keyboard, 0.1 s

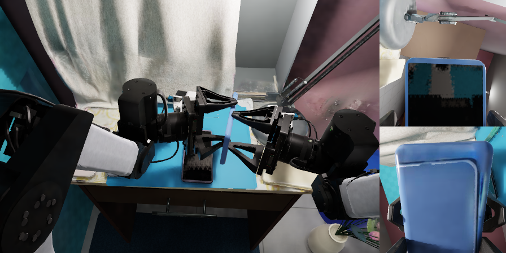R 84 423 294, -92 4 39, -7 96 -27, 74. L 72 434 325, 98 11 19, 5 -96 27, 94. Camera 581, -1 81 59, 100 1 0

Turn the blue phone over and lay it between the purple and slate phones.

R> x10 L> r1 w1 i1 x30
